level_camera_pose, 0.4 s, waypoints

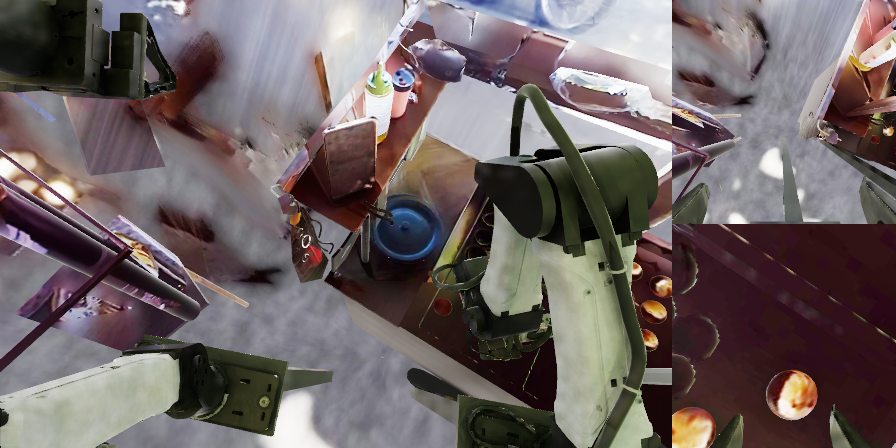R 249 768 73, 38 93 1, 2 0 -100, 52. L -227 247 256, 10 90 43, 99 -3 -17, 92. Camera 829, -9 92 38, 100 9 0
R562692268538593501502500400052 L443562314510590543599497483092

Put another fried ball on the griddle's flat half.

R563703267538593500502500400053 L443562314510589544599497483092
